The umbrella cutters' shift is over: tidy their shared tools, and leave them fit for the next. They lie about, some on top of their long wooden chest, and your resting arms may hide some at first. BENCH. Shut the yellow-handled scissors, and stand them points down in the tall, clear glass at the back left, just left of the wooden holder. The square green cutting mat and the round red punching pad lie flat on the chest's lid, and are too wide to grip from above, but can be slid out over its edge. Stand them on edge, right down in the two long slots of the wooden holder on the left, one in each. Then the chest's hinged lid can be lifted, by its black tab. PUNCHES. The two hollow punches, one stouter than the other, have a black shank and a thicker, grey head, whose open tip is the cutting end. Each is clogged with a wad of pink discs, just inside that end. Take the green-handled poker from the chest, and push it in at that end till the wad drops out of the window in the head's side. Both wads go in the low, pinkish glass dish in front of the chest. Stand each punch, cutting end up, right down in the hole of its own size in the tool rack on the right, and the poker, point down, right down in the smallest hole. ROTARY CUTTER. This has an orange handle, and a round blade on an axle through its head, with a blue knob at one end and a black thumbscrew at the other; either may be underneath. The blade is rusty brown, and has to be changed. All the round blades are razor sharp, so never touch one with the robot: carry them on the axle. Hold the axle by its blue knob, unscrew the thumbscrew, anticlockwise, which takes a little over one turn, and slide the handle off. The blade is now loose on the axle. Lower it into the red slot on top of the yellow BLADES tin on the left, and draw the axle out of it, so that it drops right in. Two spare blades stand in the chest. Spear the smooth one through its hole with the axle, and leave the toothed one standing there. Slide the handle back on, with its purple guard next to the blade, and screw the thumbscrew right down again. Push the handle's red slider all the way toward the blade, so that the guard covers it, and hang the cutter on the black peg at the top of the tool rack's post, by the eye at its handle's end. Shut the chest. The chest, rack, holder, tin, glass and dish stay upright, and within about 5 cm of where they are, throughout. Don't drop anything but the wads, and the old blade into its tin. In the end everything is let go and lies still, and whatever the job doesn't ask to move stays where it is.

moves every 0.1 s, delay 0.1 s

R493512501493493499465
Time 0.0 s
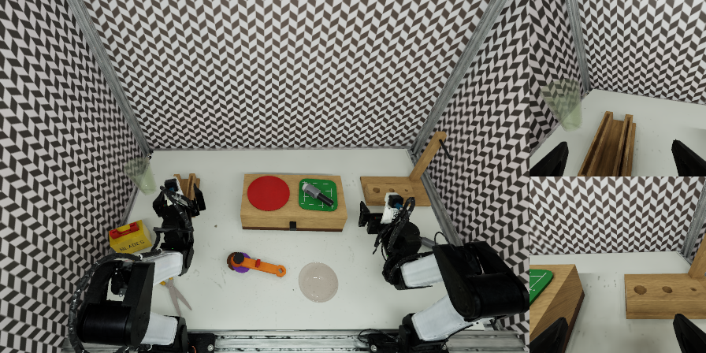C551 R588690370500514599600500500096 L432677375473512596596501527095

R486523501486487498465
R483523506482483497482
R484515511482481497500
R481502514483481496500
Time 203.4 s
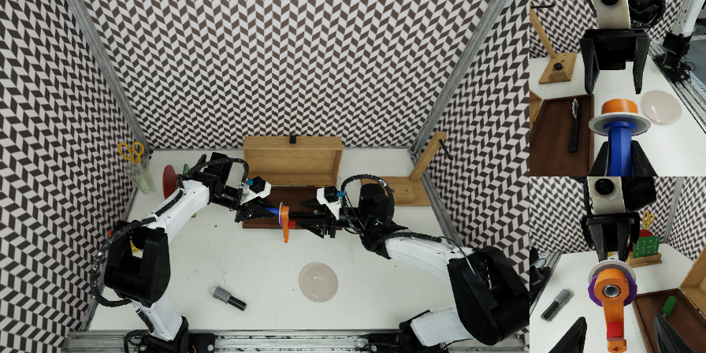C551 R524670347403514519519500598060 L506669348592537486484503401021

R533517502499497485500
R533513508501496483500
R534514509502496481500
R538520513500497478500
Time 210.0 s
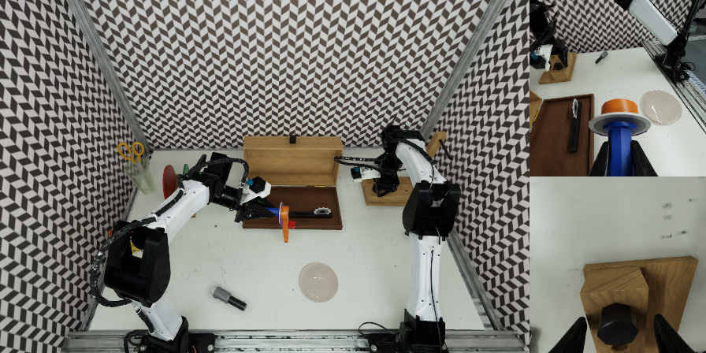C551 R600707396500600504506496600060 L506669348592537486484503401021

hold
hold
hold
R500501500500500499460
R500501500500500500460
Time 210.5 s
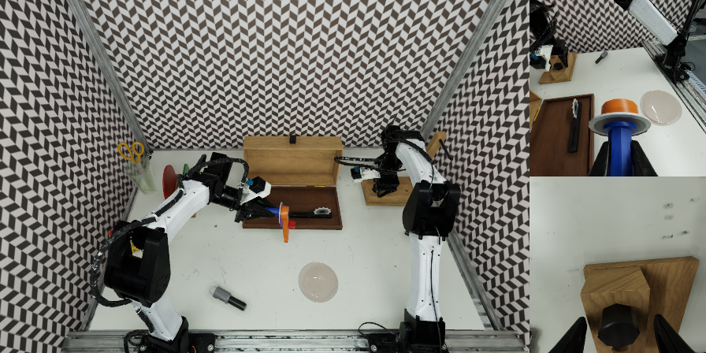C551 R600707396500600504506496600041 L506669348592537486484503401021

R500501500500500500460
R500501500500500500469
R500501500500500500469
R500501500500500500469
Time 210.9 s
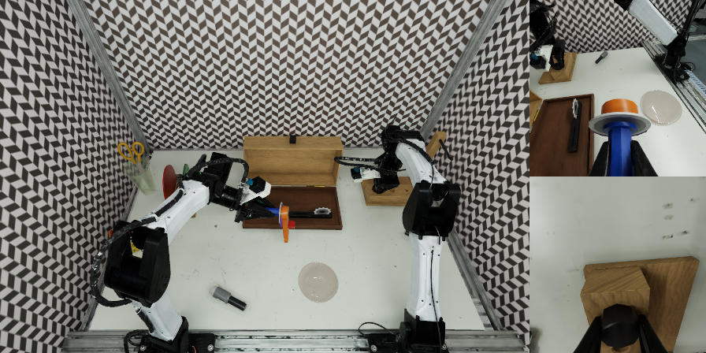C551 R600707396500600504506496600032 L506669348592537486484503401021

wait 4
R500499497
R500496495498500500490
R500490495499500500490
R500484495
R497475501504498501490
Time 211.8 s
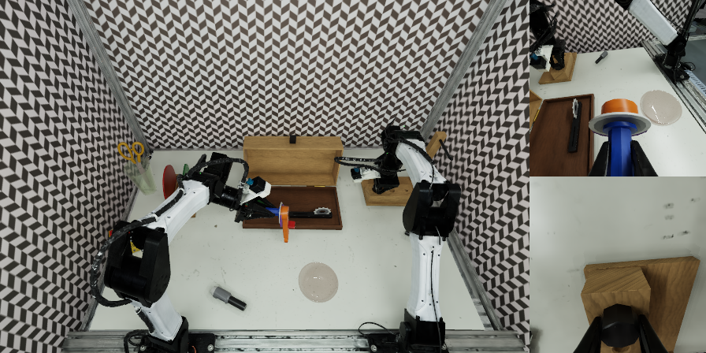C551 R600707395499600503506497600032 L506669348592537486484503401021

R494467508508497502490
R485459514514492505490
R477451519519488507490
R466443517525482510490
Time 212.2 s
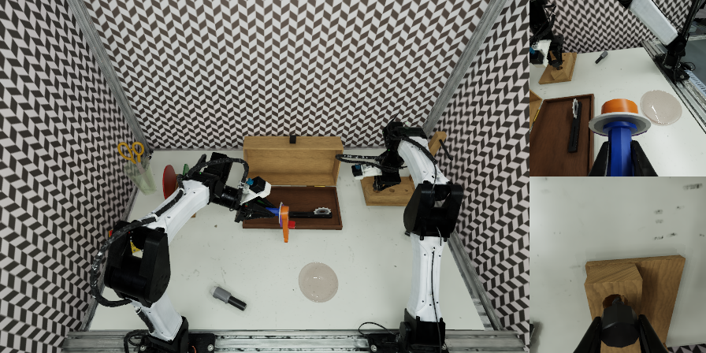C551 R599701397497600509503491600032 L506669348592537486484503401021

R457441514527477512490
R446441506529472514490
R442439506532469514490
R441439500534468514490
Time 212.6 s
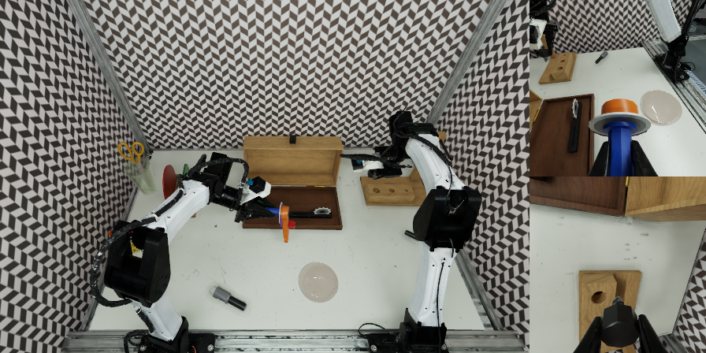C551 R589685397483594528486469594032 L506669348592537486484503401021

R442436499537468513490
R441437498539469514490
R440438498541470515490
R439447497541470517490
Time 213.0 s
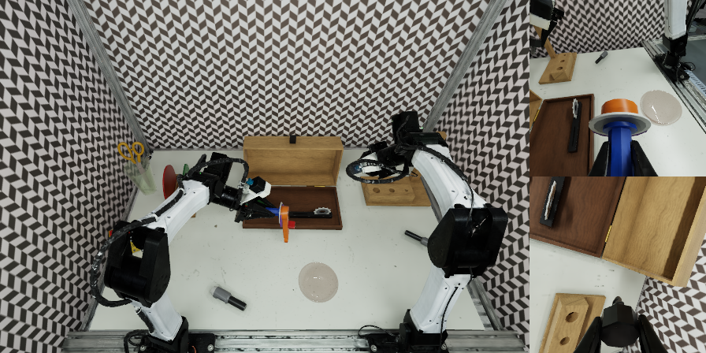C551 R573670392461579547467440573032 L506669348592537486484503401021

R439453496541471519490
R439463489539470520490
R439468483538470520490
R443470471538469520490
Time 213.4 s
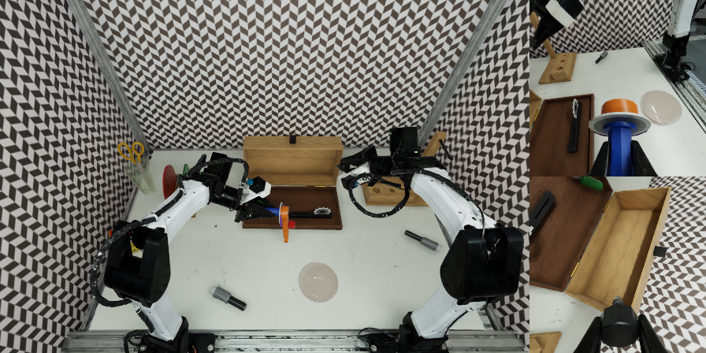C551 R557665386436555553465417543032 L506669348592537486484503401021

R447470461538469519490
R454471450537469518490
R459473442536469517490
R467478439533471514490
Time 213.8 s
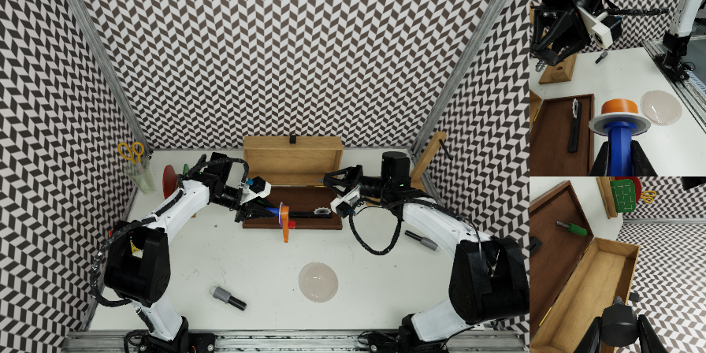C551 R542667369413526541474404507032 L506669348592537486484503401021

R473483438529473512490
R479486444525478510490
R484490450521481508490
R487490464517487506490
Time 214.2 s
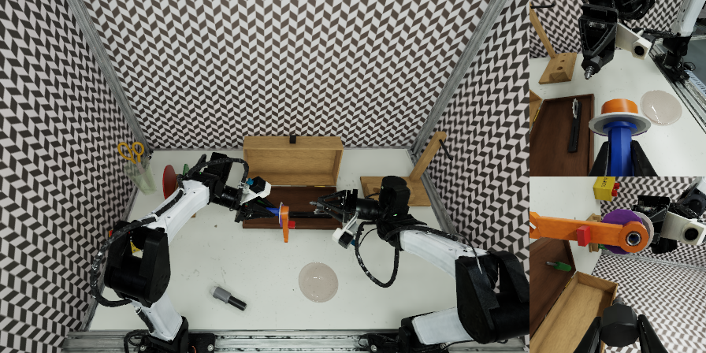C551 R536668353404513526484402487032 L506669348592537486484503401021

R488491475513491505490
R487490486510494504490
R486491493507497503490
R483491499505498503490
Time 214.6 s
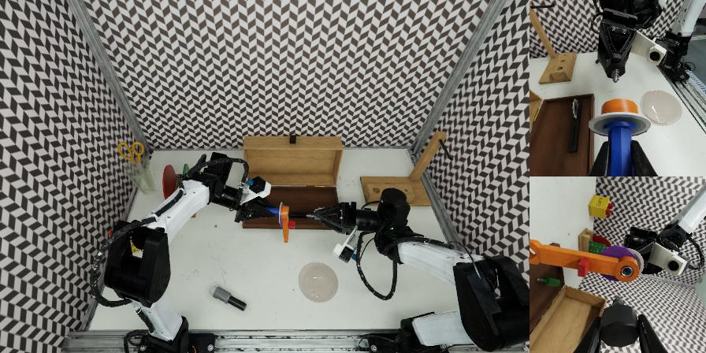C551 R533668345402507518489403476032 L506669348592537486484503401021

R482494502503499502490
R482498504
R483498506500501501490
R486496507
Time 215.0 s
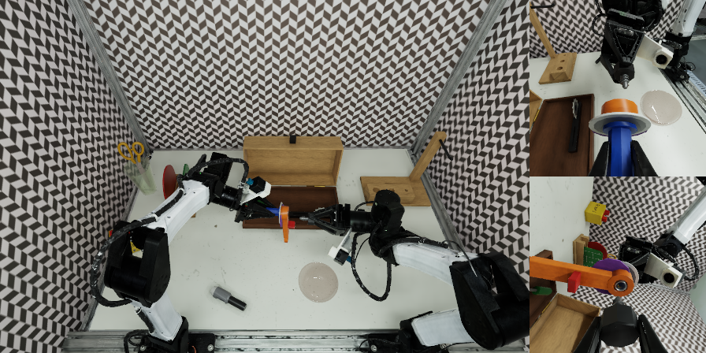C551 R529668343401506514491404474032 L506669348592537486484503401021

R489495508
R492493509
R494492509
R495492508502501502490
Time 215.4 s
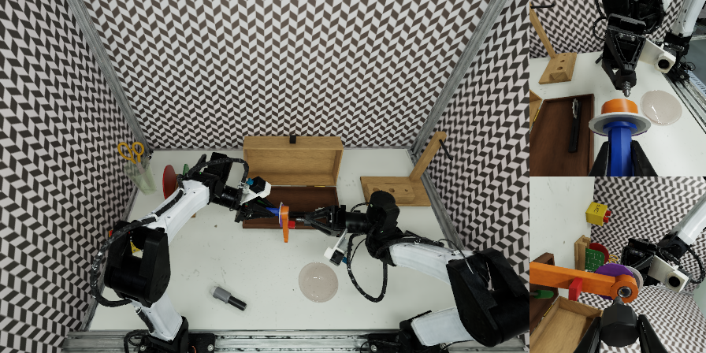C551 R527669343401507515490404476032 L506669348592537486484503401021

R495492508503500502490
R495492508503500502490
R496492506
R498494502
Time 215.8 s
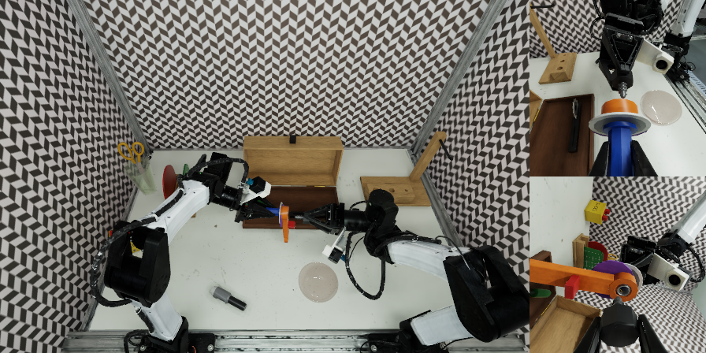C551 R526668344401506515491404474032 L506669348592537486484503401021

R499497501
hold
hold
hold
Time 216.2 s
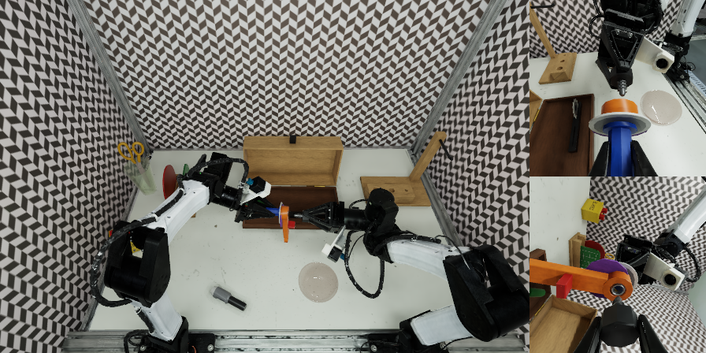C551 R525667344401504514492404473032 L506669348592537486484503401021

hold
R499501501
R498501501499501500490
R496501502
R495500501
R495500502
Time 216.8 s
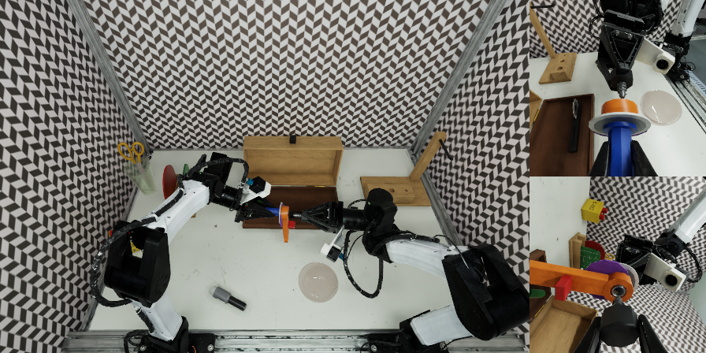C551 R524667345401505514492404474032 L506669348592537486484503401021

R495500502
R496500502
R497500501
hold
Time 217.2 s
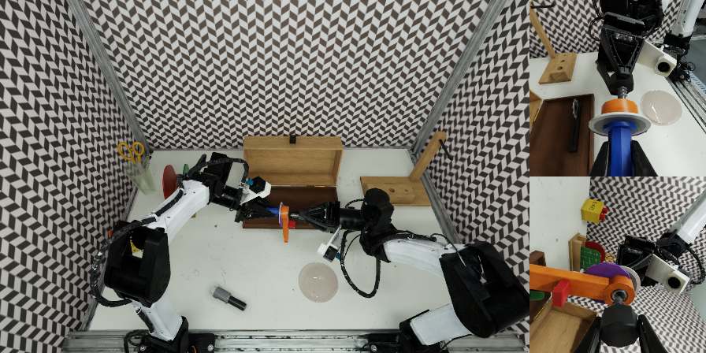C551 R523667345401505515492404474032 L506669348592537486484503401021

hold
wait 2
R499500500
R499500501
R498500501
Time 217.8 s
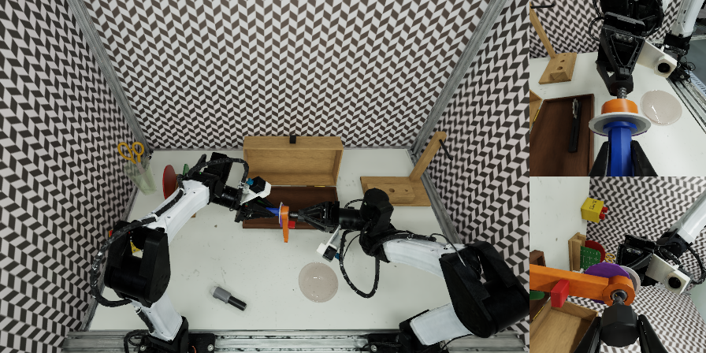C551 R522667345401505515492404474032 L506669348592537486484503401021

R497500501
R496500501
R495500501
R494501501
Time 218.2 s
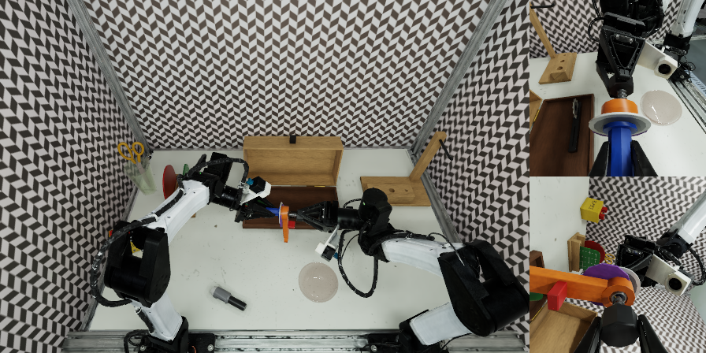C551 R521667345401505515492404474032 L506669348592537486484503401021

R494501501
R495501501
R495501500
R497501500
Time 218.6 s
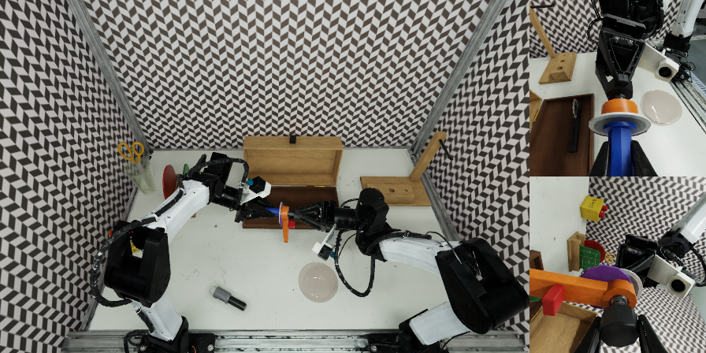C551 R520667346401505516491404474032 L506669348592537486484503401021

R498500499
R498500498
R498500498
R497500498
R498500498
R498500498
R498500498
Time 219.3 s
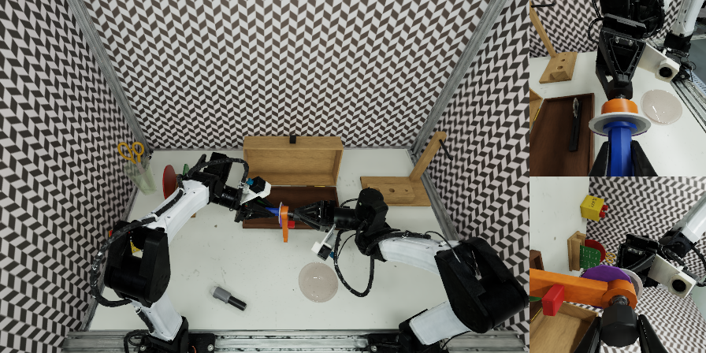C551 R520667346401505516491404474032 L505669348592537487484503401021

R498500499
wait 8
R499500499478500504490
R499499499455501507490
R499499499437502510490
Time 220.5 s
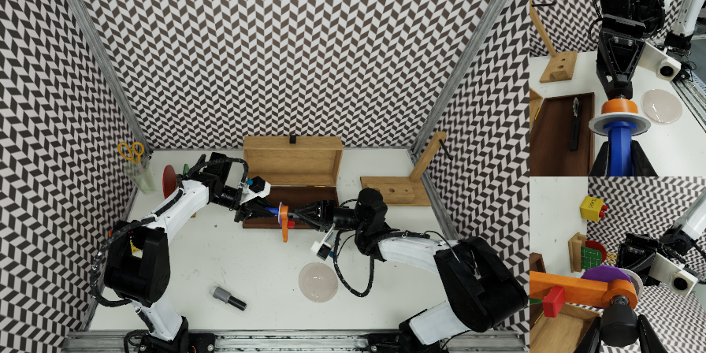C551 R519668346401505516493401489032 L505669348592537487485503401021

R499498499428503512490
R498498499423504513490
R498497499421504514490
R498497499420505514490
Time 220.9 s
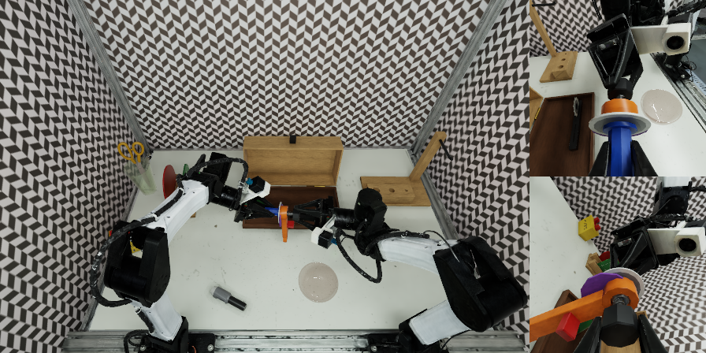C551 R519668347402505517505417556032 L505669348592537487485503401021

R499497499419505514490 L502500499
R501498500419505514490
R501498500418505513490
R501498500418506513490
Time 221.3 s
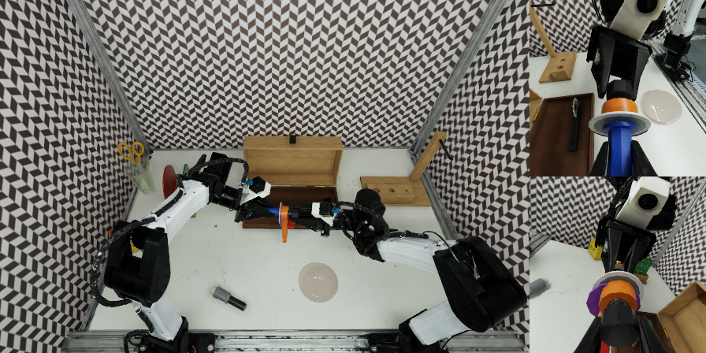C551 R518668346402506517516481597032 L505669348592537487484503401021

R501498501418506513490
R501497501418506513490
R501497501418506513490
R501497500419506513490
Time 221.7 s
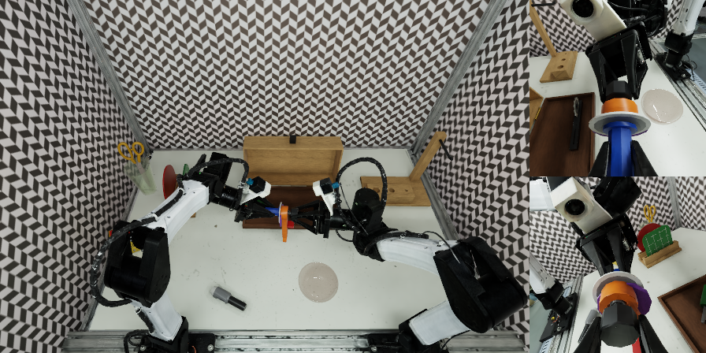C551 R518668346402507517518549586032 L505670348592538487485503401021

R501497500419506513490 L500499498
R502497500419506512490 L500498498
R502497501419506512490 L500498498
R502498501418506512490 L501498498
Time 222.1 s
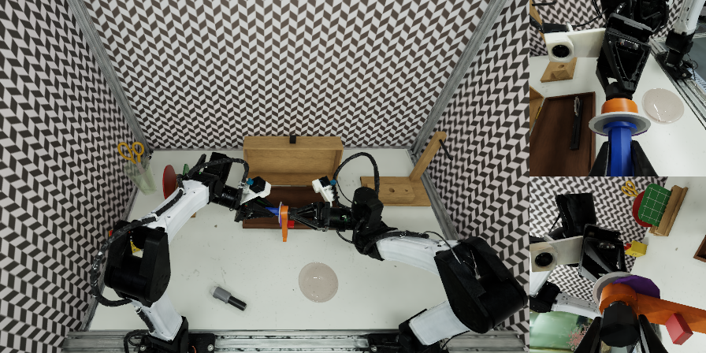C551 R517668346402508516510598515032 L505670348592538487485503401021

R502499501418506512490 L501498497
R503499501441505509490 L501498498
R503500501463504505490 L500498498
R503500501482502502490 L501498498
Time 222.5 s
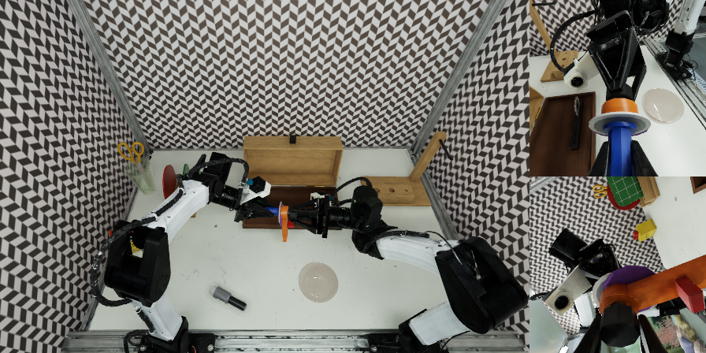C551 R517668346401508515500588453032 L505670348592538487485503401021

R503500501491502501490 L501498498
R503500501496501500490 L500498498
R503500501 L501498498
R503500501 L501498498
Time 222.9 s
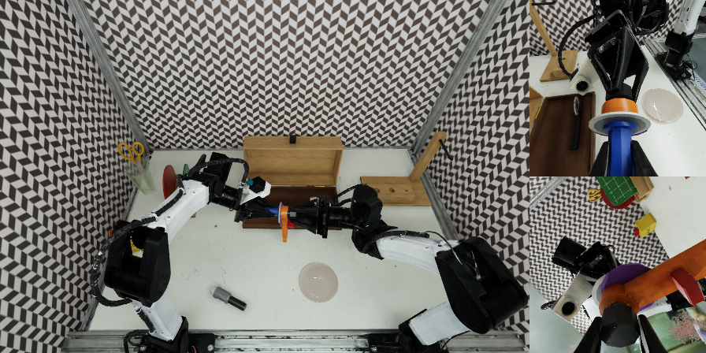C551 R517668346401508515499584447032 L505670348592538487485503401021

R503500502 L501498499
R503500501
R503500502
R503501502
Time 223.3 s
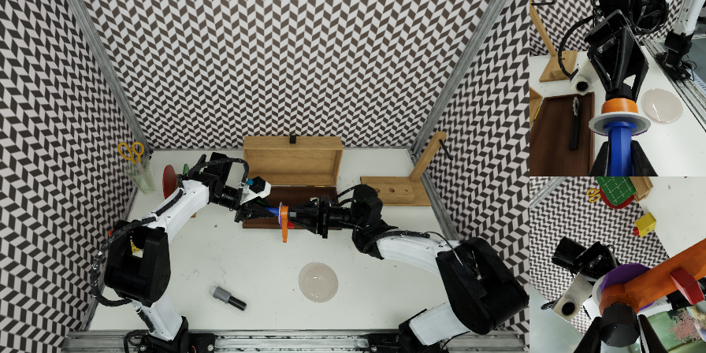C551 R517668346401508515499584446032 L505670348592538487485503401021

R502501502
R502501502
R502501502
R502501502
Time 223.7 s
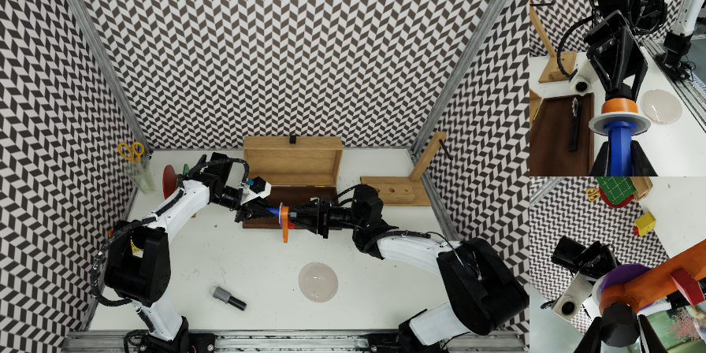C551 R517668346401508514499584446032 L506670348592537486484503401021

R501501502500501500514
R501501501500501500514
R501501501500501500513
L495504505502498503490
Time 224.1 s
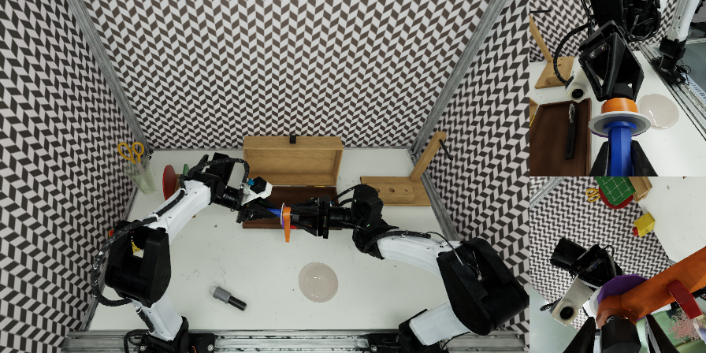C551 R517668346401508514499584446044 L507668346593534483481502402021

L492506508502497504490
L494506507502497504490
R500499500523499497500 L494506506501497504490
R500499499546497493500 L495506506501497504490
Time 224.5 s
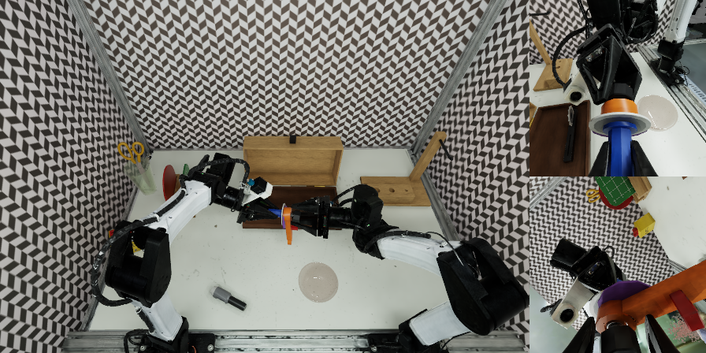C551 R517668346401509515500585448044 L507668346593534483481503402021

R500499499565495490500 L495506505501497504490
R500499499575494489500 L497505503501498503490
R500499499580494488500 L499503501
R500499499582494488500
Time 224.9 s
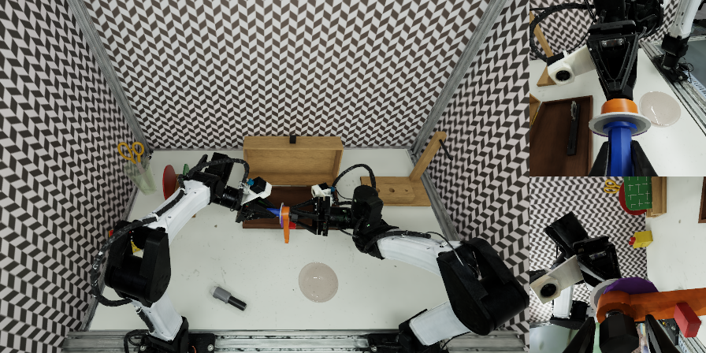C551 R517668346402509515510599511044 L506669347592537485483503401021

R500499499584494488500
R501499499584494488500
R501500499584494487500
R501501499584494487500
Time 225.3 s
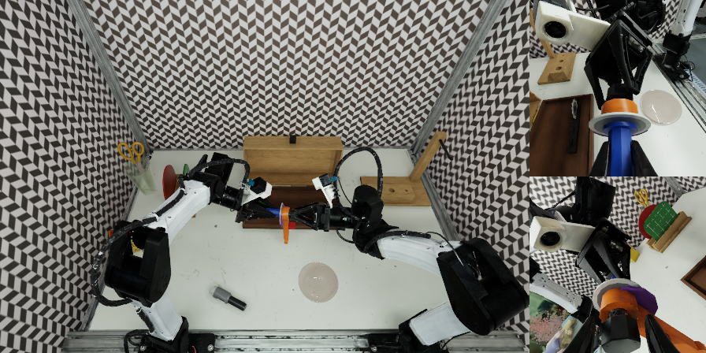C551 R517667346401508515517560578044 L506670347592537486483503401021

R500502498584494487500
R500502498583494487500
R500503498583494487500
R500503498582495487500
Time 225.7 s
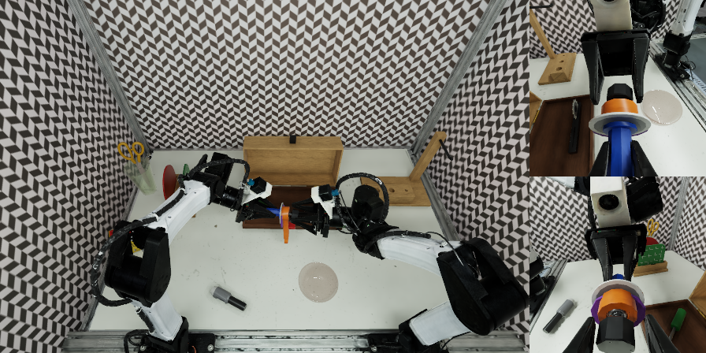C551 R517667346401507515514482597044 L506669348592537486483504401021

R501504498582495487500
R501505498581495487500
R501506498581495486500
R500506498581495486500
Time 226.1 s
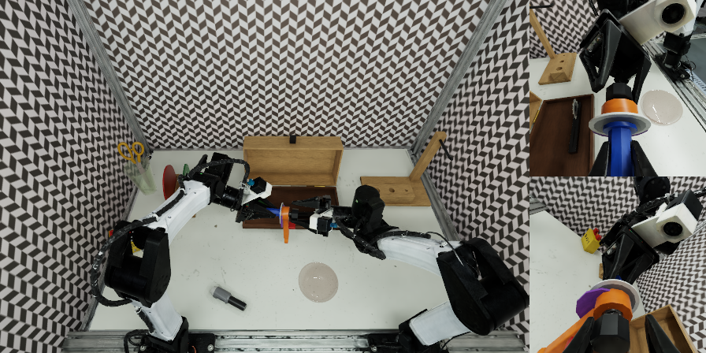C551 R517666346401506516505422562044 L506670348592537486484504401021

R500507498581495486500
R500507498580495486500
R501507498557497490500
R501507498535498494500
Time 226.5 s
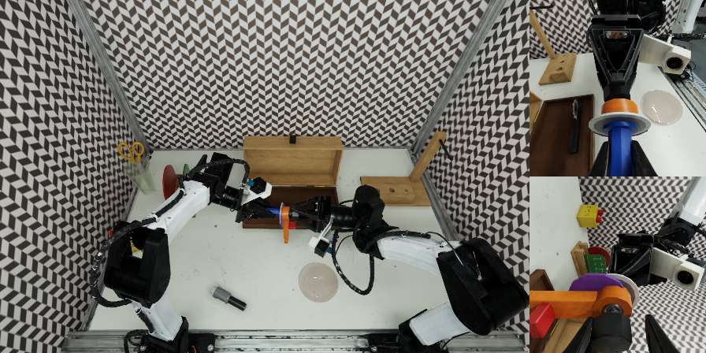C551 R517666346401506516492401489044 L506669347592537486484504401021

R501507498516499497500
R500507498507499498500
R500507499
R500507499
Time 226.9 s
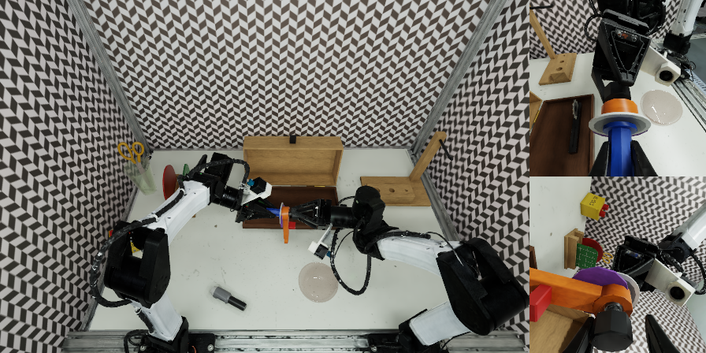C551 R517666346401505516489407466044 L506669347592537486484504401021

R500507499
R500506499
R500503499
hold
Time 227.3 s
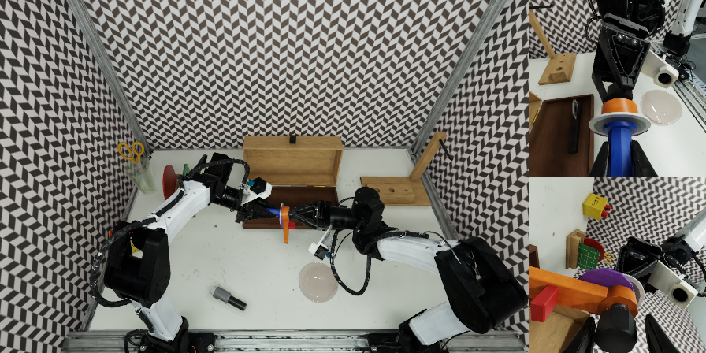C551 R517667346401506516489407466044 L506669347592537486484504401021

hold
hold
R500501500498500500460
R500501500498500500460
R500501500499500500470
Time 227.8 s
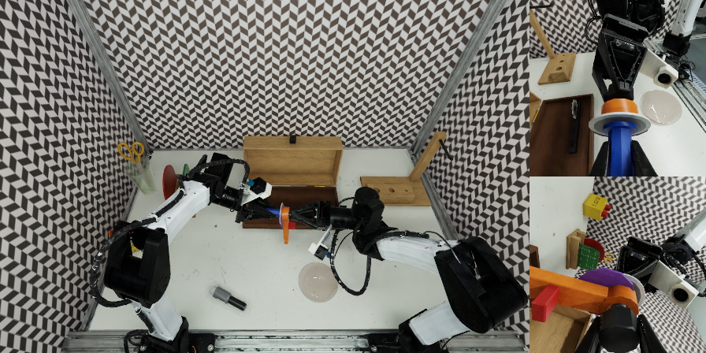C551 R517667346401506516489407466031 L506669347592537486484504401021

R500501500499500500470
R500500500499500500470
R500500500477501504490
R500500500454503507490
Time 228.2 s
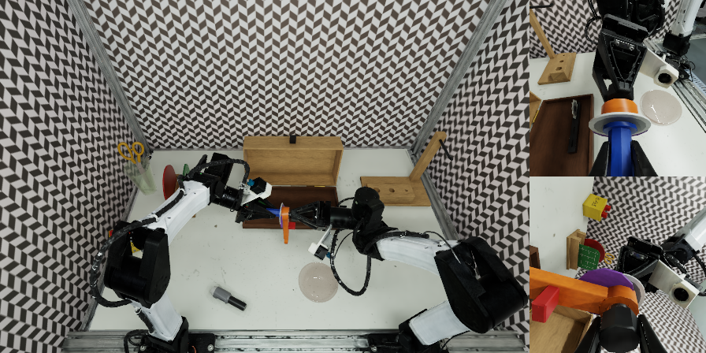C551 R517667346401506516489406469031 L506669347592537486483504401021

R499501500436504510490
R499500500426504512490
R499500500421504513490
R499500500418504513490
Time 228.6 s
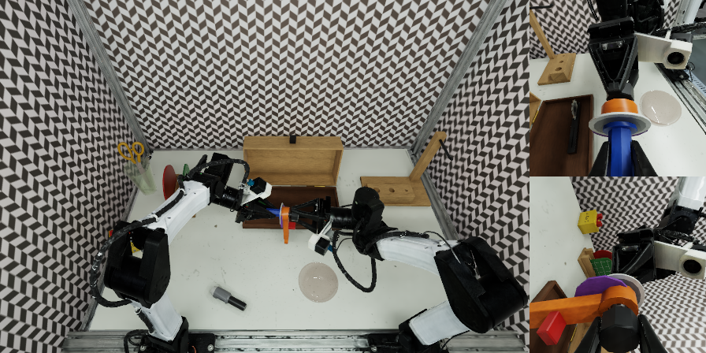C551 R517667346401506516498403524031 L506669347592537486483503401021

R499500500418505513490
R499501501416505513490 L499502502
R499501501416505513490 L499502502
R499500502416505513490 L499502502
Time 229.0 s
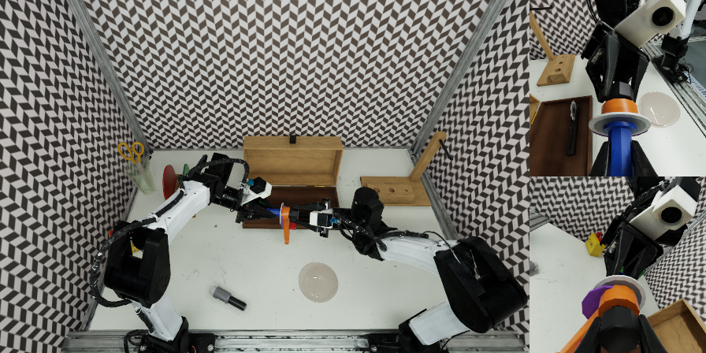C551 R517667346401506515511458590031 L506669347592536485483503401021

R499500502416506513490 L499502502
R499500503416506513490 L499502502
R499500503416506513490 L499502502
R500500503416506513490 L499501502
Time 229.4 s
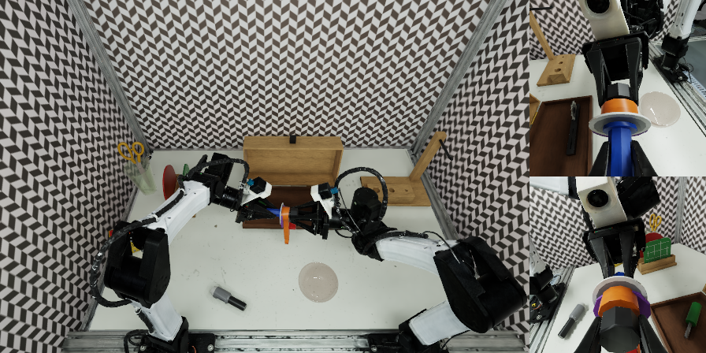C551 R517668345401506514515526595031 L506669347592536485483503401021

R500500503415506513490 L500502501
R499499503416505513490
R500499503414505514490
R500499503414505514490
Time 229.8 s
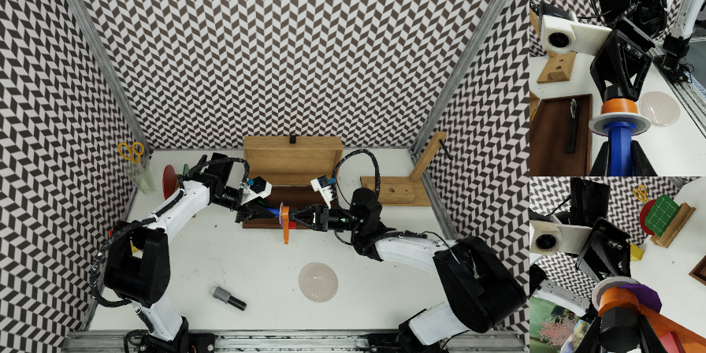C551 R516668345401506515513587547031 L506669347592537486484502401021

R500498503415505514490
R501498503415505514490
R501498503438504510490 L501498500
R501498503461503506490 L500498500
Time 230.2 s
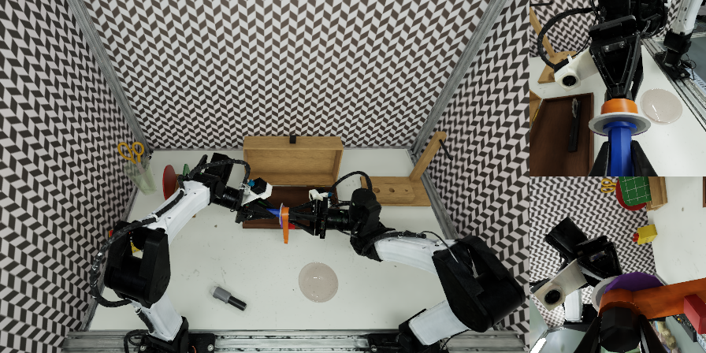C551 R516668345401506515500593462031 L506670347591538486483504401020

R501498503480502503490 L500497500
R501498504490501501490 L500497500
R501498503495501501490 L500497500
R502498504 L500497500
